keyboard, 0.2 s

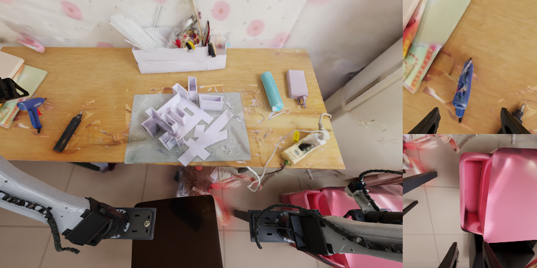R 512 627 -47, 4 100 0, 100 -4 6, 31. L -630 432 327, -17 87 45, 93 -1 36, 73. Camera 1291, -1 92 40, 100 1 0

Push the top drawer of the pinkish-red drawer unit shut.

R> a13 f21 s10 j2 x21 L> x1
